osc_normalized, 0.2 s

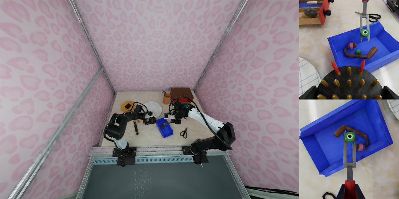R 216 -127 139, 3 31 -95, 100 -10 0, 12. L 262 52 99, -6 -89 -46, -100 7 -1, 76. Camera -134 87 887, 64 -1 -77, -2 -100 -1

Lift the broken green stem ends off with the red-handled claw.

[-0.004, 0.049, 0.024, -0.204, 0.028, 0.018, 1.00, 0.002, 0.000, 0.007, 0.002, -0.003, 0.003, -0.37]
